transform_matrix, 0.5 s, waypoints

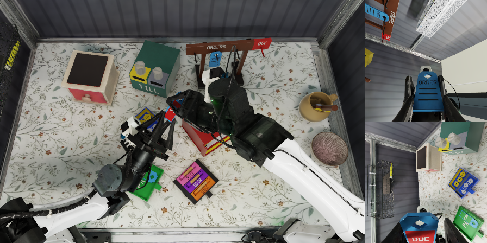R 315 4 301, 51 69 -51, -6 -56 -83, 46. L 282 32 291, 79 -54 30, 5 54 84, 36. Camera 1 2 928, 40 -1 -92, -1 -100 1
right matrix: 0.859 -0.064 0.508 0.315 -0.453 -0.559 0.694 0.004 0.240 -0.826 -0.510 0.301; gripper: 0.046
left matrix: 0.613 0.047 0.789 0.282 0.648 0.542 -0.536 0.032 -0.452 0.839 0.301 0.291; gripper: 0.036

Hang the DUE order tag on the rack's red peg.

right matrix: 0.854 -0.049 0.518 0.316 -0.457 -0.546 0.702 0.005 0.248 -0.837 -0.489 0.309; gripper: 0.033
left matrix: 0.612 0.048 0.789 0.282 0.648 0.541 -0.536 0.032 -0.452 0.840 0.300 0.290; gripper: 0.032
